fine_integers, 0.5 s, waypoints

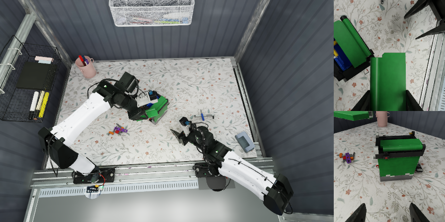R 193 -118 131, 67 65 -35, 70 -72 0, 58. L 233 31 215, 1 -49 -87, -96 -25 14, 44. Camera -146 -48 965, 46 -3 -89, -5 -100 0
19308,-11797,13060,-21177,-8560,-14621,5777,23278,3143,21451,21682,-16079,4316,4427

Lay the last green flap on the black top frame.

19317,-11807,13059,-21166,-8543,-14627,5810,31935,1499,19909,24995,-10377,4881,3416
